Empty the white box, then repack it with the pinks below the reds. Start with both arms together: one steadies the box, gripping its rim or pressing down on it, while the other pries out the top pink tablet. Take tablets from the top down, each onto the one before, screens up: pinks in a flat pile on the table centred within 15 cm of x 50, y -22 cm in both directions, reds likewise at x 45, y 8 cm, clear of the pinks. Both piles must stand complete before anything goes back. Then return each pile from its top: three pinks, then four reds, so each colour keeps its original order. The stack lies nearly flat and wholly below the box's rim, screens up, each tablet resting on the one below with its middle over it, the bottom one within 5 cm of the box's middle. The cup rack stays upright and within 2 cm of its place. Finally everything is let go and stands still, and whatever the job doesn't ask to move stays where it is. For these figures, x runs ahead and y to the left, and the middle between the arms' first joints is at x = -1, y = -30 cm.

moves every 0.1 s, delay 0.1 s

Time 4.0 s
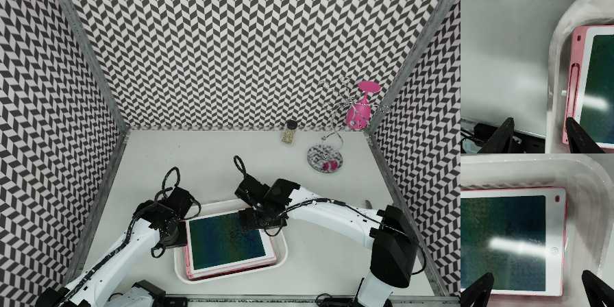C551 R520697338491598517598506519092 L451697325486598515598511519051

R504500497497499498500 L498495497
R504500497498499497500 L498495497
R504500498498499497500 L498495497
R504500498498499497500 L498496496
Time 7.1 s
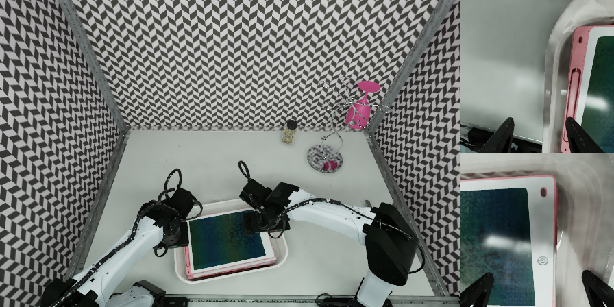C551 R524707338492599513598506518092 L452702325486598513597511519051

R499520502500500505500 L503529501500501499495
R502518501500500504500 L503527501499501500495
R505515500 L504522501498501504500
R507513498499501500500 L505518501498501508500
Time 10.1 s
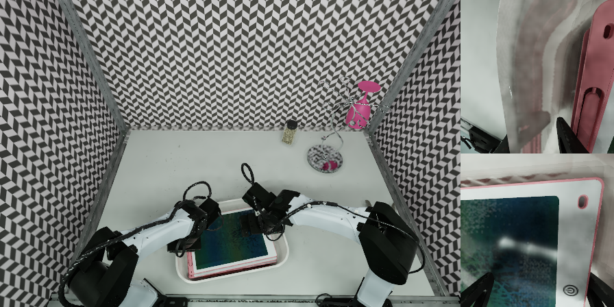C551 R520712340479597514597518519092 L455712325463593506592536518032

R478482496499497516500 L510508503
R474474495498496521500 L510508503
R470464494497495527495 L510508503
R467455492496493532495 L510508503
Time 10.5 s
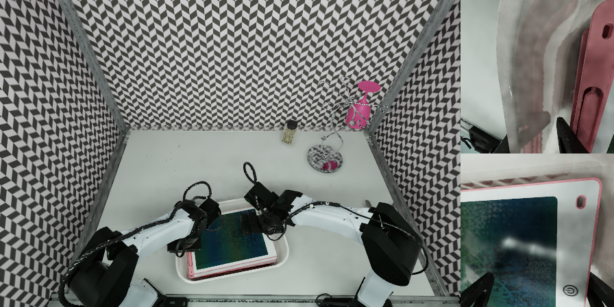C551 R520711340475596514596523517091 L455712325463593506592536518032

R469449490496491534492 L510508504
R470444487496490536493 L510508503
R475444486495490537492 L510508503
R479447483494490537492 L510508504
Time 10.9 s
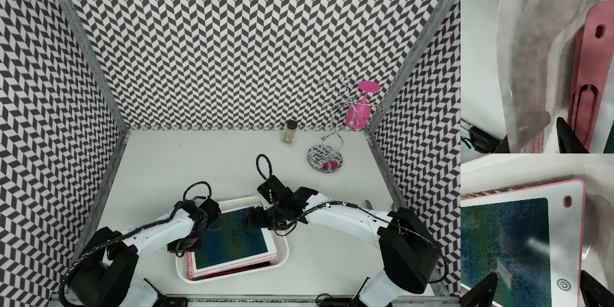C551 R520705341459590512591539515083 L455712325463593506592536518032

R483452483494490536492 L510508503
R487456483494490534492 L510508504
R489460487496492532492 L510508504
R491465488496493529492 L510508503
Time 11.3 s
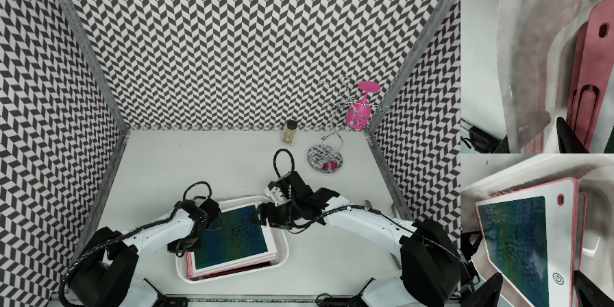C551 R522697340439579507579560511072 L455712325463593506592536518032

R491471488497493524492 L510508504
R491474490497494524492 L510508503
R492476491497496524492 L510508504
R492476491497496522492 L510508504
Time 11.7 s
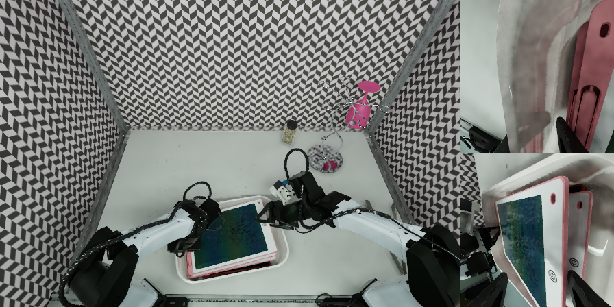C551 R524695340427568505568573509061 L455712325463593506592536518032

R490475492498497523492 L510508503
R489476493498497525492 L510508504
R488477494498497527492 L510508503
R487476496499497527492 L510508503
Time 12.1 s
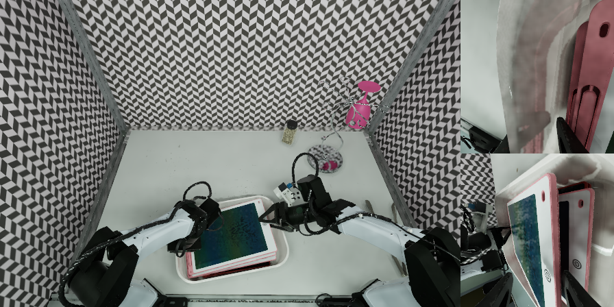C551 R525696340418556506557582504050 L455712325463593506592536518032

R486475498501497523492 L510508503
R487476499502496519492 L510508504
R490479500503497514492 L510508504
R493483501503497510492 L510508503
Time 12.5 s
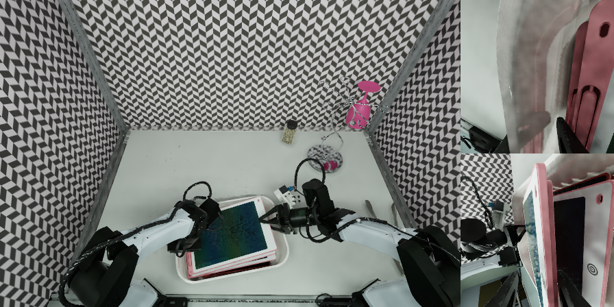C551 R523694339409542504542591501039 L455712325463593506592536518032

R495487501503498507492 L510508503
R497489501503499505492 L510508503
R498491501502499504492 L510508504
R498492501502500503492 L509508503
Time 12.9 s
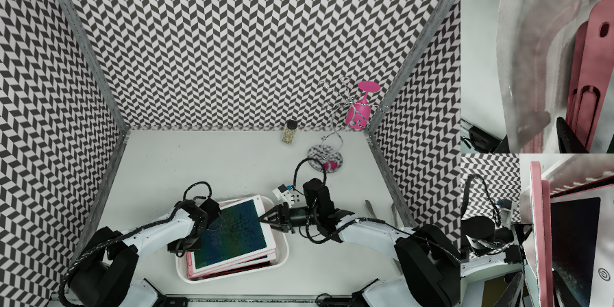C551 R521692339407537503537593503028 L455712325463593506592536518032

R498492501502500503492 L510508503
R498493501502500502492 L510508503
R499493501502500502492 L509508504
R499493501502500502492 L509508504
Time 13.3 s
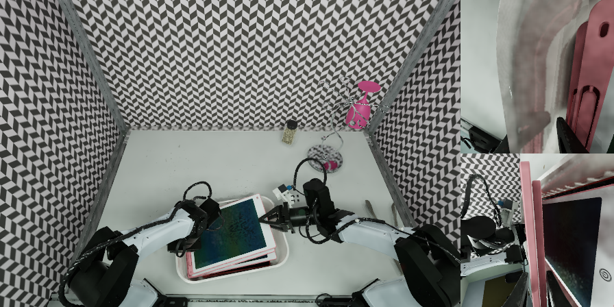C551 R521692339407537504537593503017 L455712325463593506592536518032

R499493501502500502493 L510508503
R499493501502500502494 L510508503
R499494501502500502495 L510508503
R499495501501500501495 L509508503
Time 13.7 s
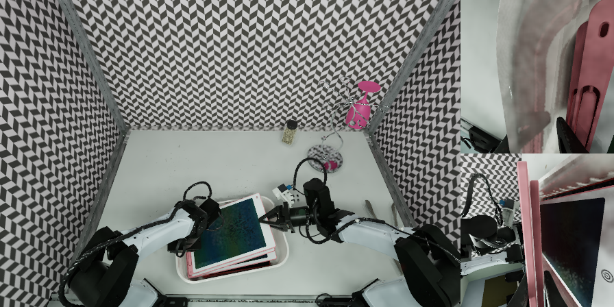C551 R521691339407536503536593504013 L455712325463593506592536518032

R500496501501501501506 L510508504
R500496501 L510508503
R500496501 L510508503
R500497501 L509508503
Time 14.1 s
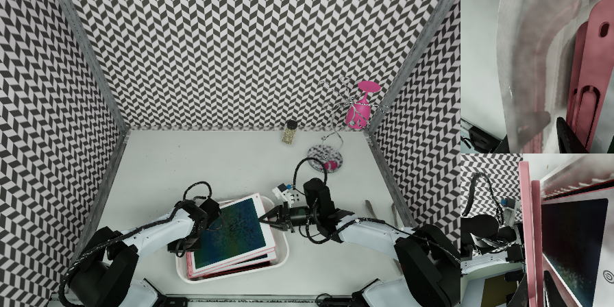C551 R521691339406535503535593505013 L455712325463593506592536518032

R500497501 L509508503
R500497501 L510508503
R500497501 L509508503
R500497501 L510508504
R500497501 L510508503
R500497501 L510508503
R500497501 L509508504
R500497501 L509508504
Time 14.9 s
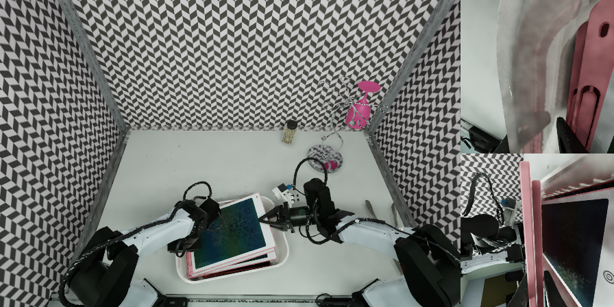C551 R521691339406535503535594505013 L455712325463593506592536518032

R500497501 L510508503
R500498502 L510508503
L509508503
L509508503
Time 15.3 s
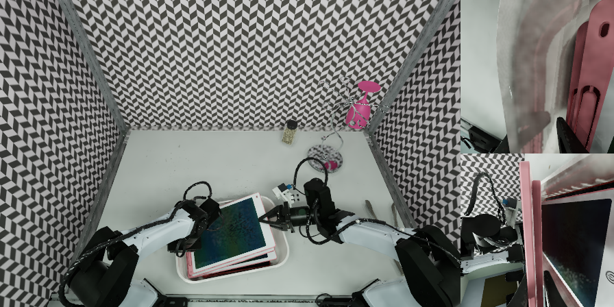C551 R521690339406534503534594505012 L455712325463593506592536518032

L509508503
R501500502500500498500 L509508503
R502501502500500497500 L508508503
R505503502501500494514 L508508503
R507505503501500490509 L507508503
R507506503503500486520 L506508503
R506504502506499483513 L506508503
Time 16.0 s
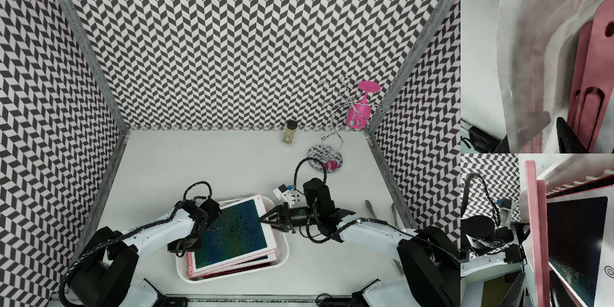C551 R522692339408540503540592502026 L455712325463593506592536518032

R504505501507498480522 L506508503
R503508499507497477514 L506508503
R502512499506496475520 L506508503
R503516499505496474512 L506508503
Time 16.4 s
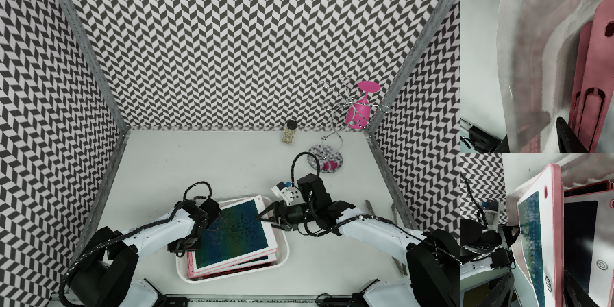C551 R522692339416554505555583507052 L455712325463593506592536518032

R504521499504496473516 L506508503
R505527499503496472510 L506508503
R505529499503497471513 L506508503
R505529499504497471508 L506508503
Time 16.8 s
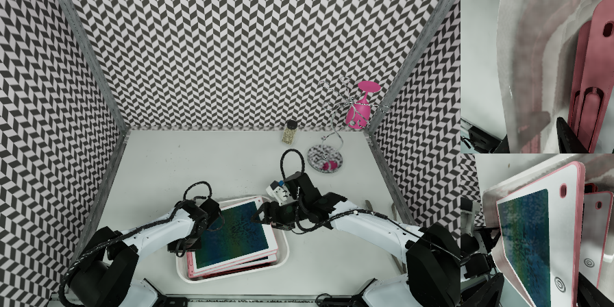C551 R521696339431572506572568511072 L455712325463593506592536518032

R506529500505498472510 L506508503
R507529501505498472506 L506508503
R508528502505498472507 L506508503
R508526503505498471500 L506508503
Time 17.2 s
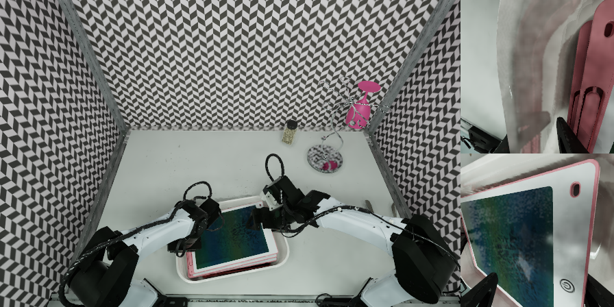C551 R520704338451587508587548514084 L455712325463593506592536518032

R510523503505499472500 L506508503
R511521503505499473500 L506508503
R511516503504500477500 L506508503
R511514502503500480500 L506508503
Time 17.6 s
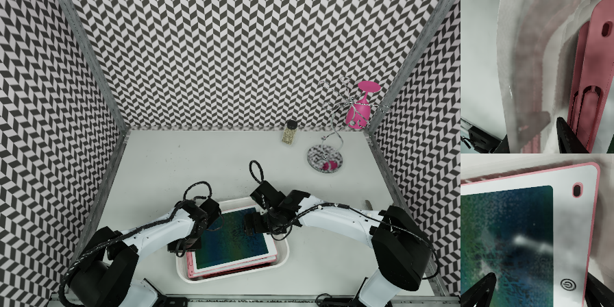C551 R520710339472595513595525517087 L455712325463593506592536518032

R507510501501499486500 L506508503
R503508500500499490500 L506508503
R503507499500499492500 L506508503
R500506499500498494500 L506508503
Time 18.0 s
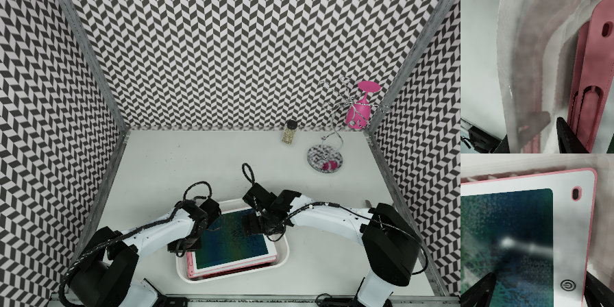C551 R521711339481597515597516517087 L455712325463593506592536518032

R497505499500498496500 L506508503
R495504499499497497500 L506508503
R493504499499497497500 L506508503
R492504499499497498500 L506508503
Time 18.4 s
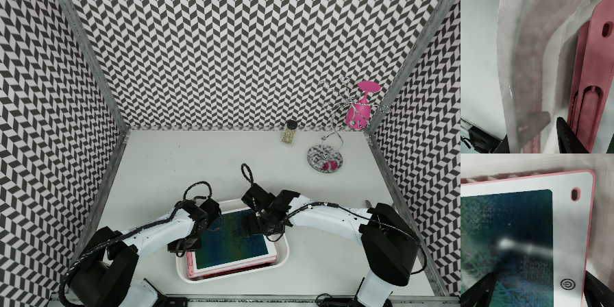C551 R521711339482597515597515517088 L455712325463593506592536518032

R492504499499497498500 L506508503
R492504499500497499500 L506508503
R493504499500497499500 L506508503
R493504499500497499500 L506508503
R493504499500497499500 L506508503
R493504499500497499500 L506508503
R493504499500497499500 L506508503
R493504499500497499500 L506508503
R493504499500497499500 L506508503
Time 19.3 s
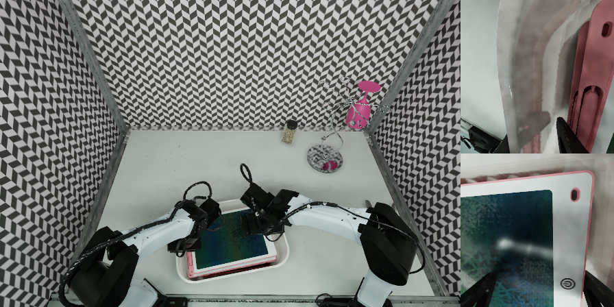C551 R521711339484597515598514517088 L455712325463593506592536518032

R493504499500497499500 L506508503
R491502499499497501500 L506508503
R488499499499497504500 L506508503
R483492498498496510500 L506508503
R477485498498495516500 L506508503
R471475496497493524500 L506508503
R465466495496492532500 L506508503
R464458494496490536500 L506508503
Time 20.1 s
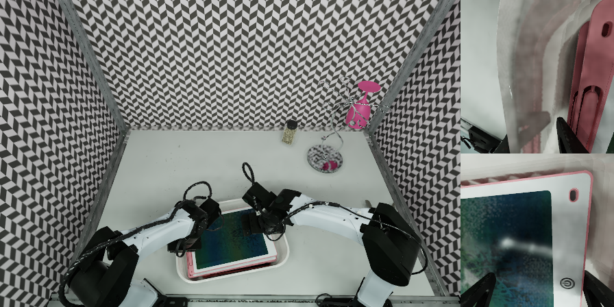C551 R521710340479597514597519515088 L455712325463593506592536518032

R463454492496489538500 L506508503
R467454490496488537495 L506508503
R470455489496487536495 L506508503
R474457487495487535492 L506508503
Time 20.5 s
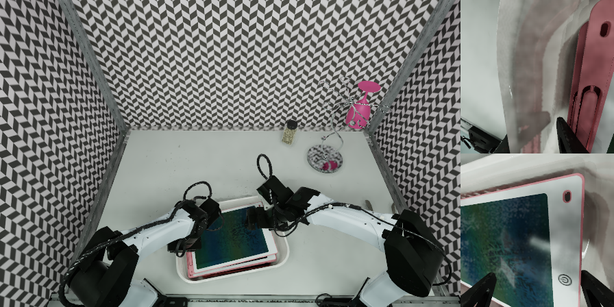C551 R521703340461591513592538513086 L455712325463593506592536518032

R478459486495487534492 L506508503
R482463486495487533492 L506508503
R485466485495488531492 L506508503
R488471485495489529492 L506508503
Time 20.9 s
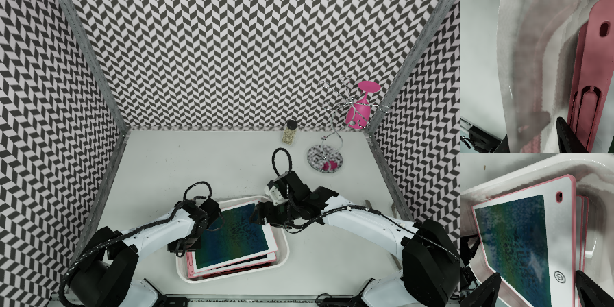C551 R522697341443581510582557511076 L455712325463593506592536518032

R491475485495490527492 L506508503
R490479486496490522492 L506508503
R492482487496492521492 L506508503
R494484488496493520492 L506508503
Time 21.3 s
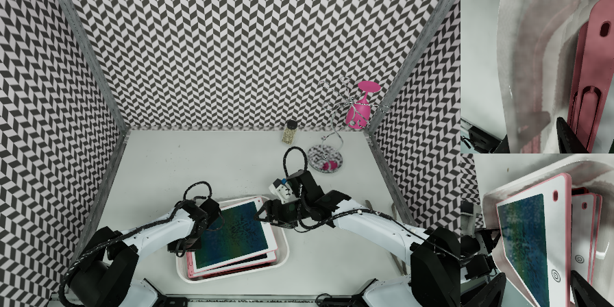C551 R523693340429570508571570510065 L455712325463593506592536518032

R493485488497493518492 L506508503
R493485489496493519492 L506508503
R493487490496494521492 L506508503
R492487491496495524492 L506508503
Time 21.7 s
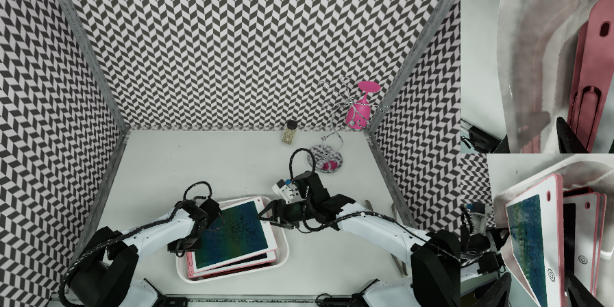C551 R523692340421561506561579507054 L455712325463593506592536518032

R495489495497497523492 L506508503
R494488498499498521492 L506508503
R494487500500498519492 L506508503
R495490500501498515492 L506508503
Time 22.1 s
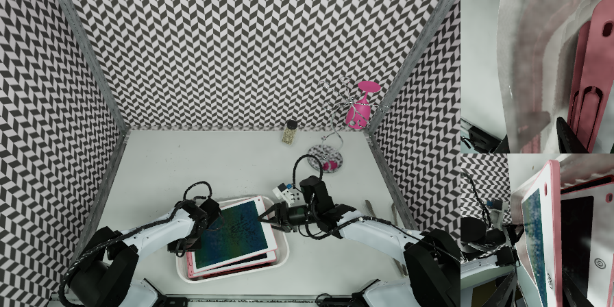C551 R522692339411546505546589503042 L455712325463593506592536518032

R496493500501498511492 L506508503
R496496497500497507492 L506508503
R497498495500496505492 L506508503
R498501494499496503492 L506508503
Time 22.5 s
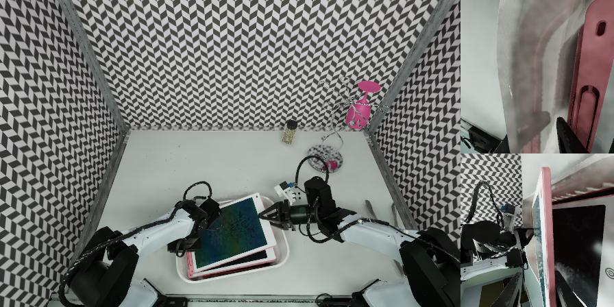C551 R521689341407537508537593504031 L455712325463593506592536518032

R500504494499496502492 L506508503
R500506494498497501492 L506508503
R501507494498497500492 L506508503
R501506494498497500492 L506508503
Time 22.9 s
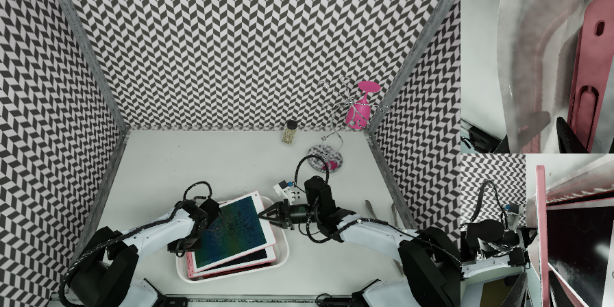C551 R521688341407535507535593505020 L455712325463593506592536518032

R501506494498497500492 L506508503
R501506494498497500493 L506508503
R501506494498497500495 L506508503
R501506494498497500495 L506508503
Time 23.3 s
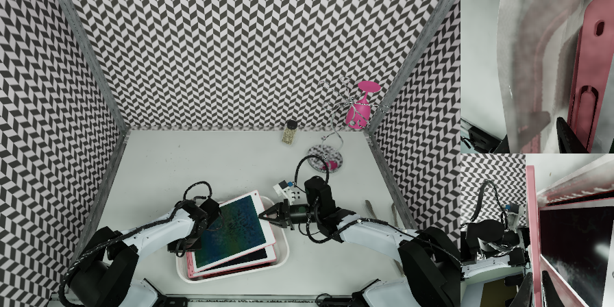C551 R521688341406535507535594505008 L455712325463593506592536518032

R501506494498497500495 L506508503
R502507494498497500495 L506508503
R502507494497498499495 L506508503
R501506494497498499506 L506508503
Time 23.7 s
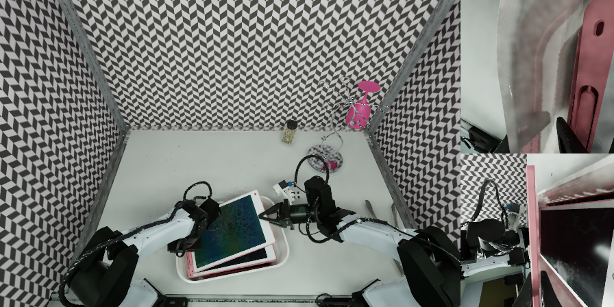C551 R521688341406534507534594506006 L455712325463593506592536518032

R501506493497498499500 L506508503
R501506494497498499500 L506508503
R501506494497498499500 L506508503
R501506494497498499500 L506508503
R501506494497498499500 L506508503
R501506494497498499500 L506508503
R501506494497498499500 L506508503
R501505494497498499500 L506508503
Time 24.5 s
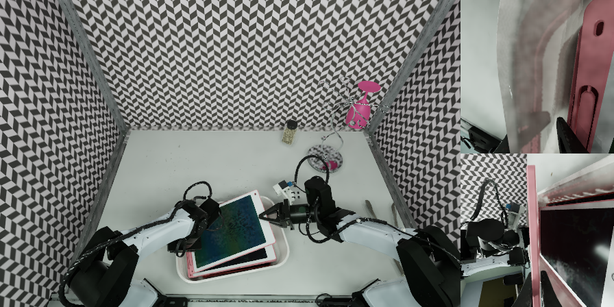C551 R521688341406534506534594507006 L455712325463593506592536518032

R501505494497498499500 L506508503
R501505494497499499500 L506508503
R501504494497499499500 L506508503
R501504494497499499500 L506508503
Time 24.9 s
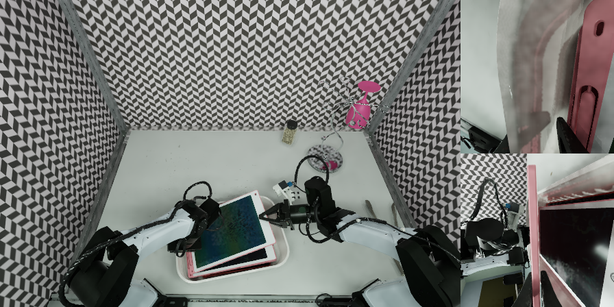C551 R521689341406534506534594507006 L455712325463593506592536518032

R500504494497499499500 L506508503
R500504494497499499500 L506508503
R504501495497499499504 L505508503501502498504
R507499496497499499500 L505507503
R516492497497499499500 L504506503501502499514
R523486500 L503505503
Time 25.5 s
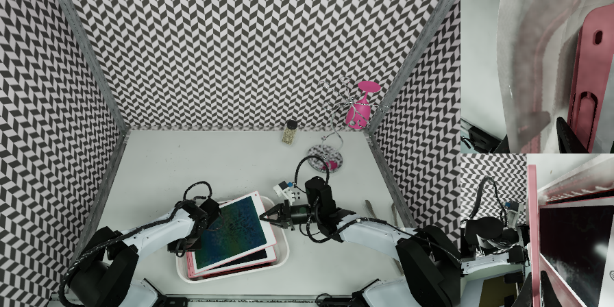C551 R522689340406534504534594506006 L455712325463593506592536518034

R531477504 L502504504502502500495
R534469508 L501502504502502500488
R524472508503500500500 L499502501501502501492
R520465506505499502500 L498501500
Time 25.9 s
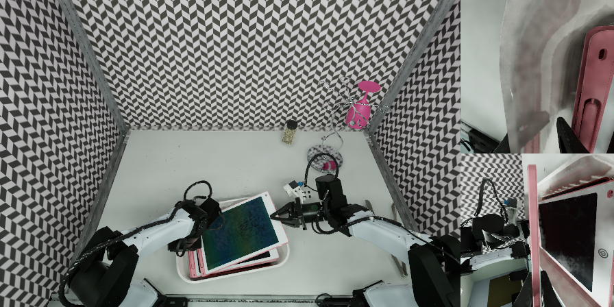C551 R531686340407536503536593499006 L455712326463592508592536518033

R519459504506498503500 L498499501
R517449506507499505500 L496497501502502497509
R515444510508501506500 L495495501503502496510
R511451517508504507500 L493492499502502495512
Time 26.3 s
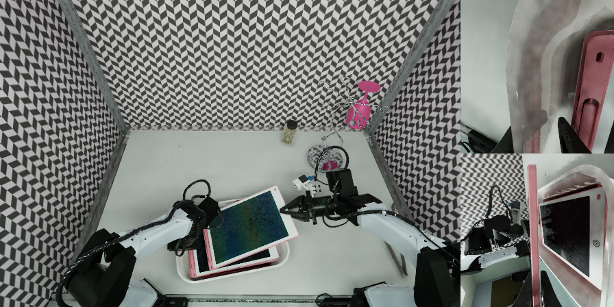C551 R537679343407536504536593497006 L455711327465593510592533519038

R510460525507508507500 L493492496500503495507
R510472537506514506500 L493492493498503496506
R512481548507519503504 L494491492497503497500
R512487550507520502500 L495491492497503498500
